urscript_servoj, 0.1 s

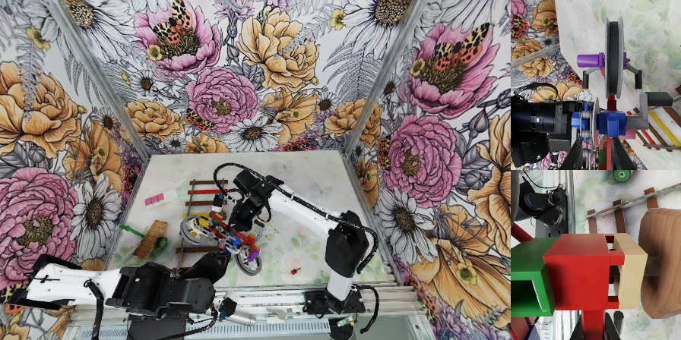R joints 45 104 91 -59 -41 -25, 202 57 196, -29 63 -72, 90 -7 -42, 14. L joints -96 55 58 -55 -42 70, 87 60 264, 62 -53 -58, -19 61 -77, 24. Camera -98 -26 885, 63 -1 -77, -3 -100 0
servoj([0.7886, 1.8169, 1.5875, -1.0304, -0.7152, -0.4440]) # right
rq_move(217) # right
servoj([-1.6777, 0.9552, 1.0140, -0.9578, -0.7373, 1.2236]) # left
rq_move(189) # left

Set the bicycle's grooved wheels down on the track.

servoj([0.7872, 1.8078, 1.5770, -1.0087, -0.6886, -0.4345]) # right
rq_move(255) # right
servoj([-1.7500, 0.9956, 1.1902, -1.2345, -0.7841, 0.9674]) # left
rq_move(187) # left
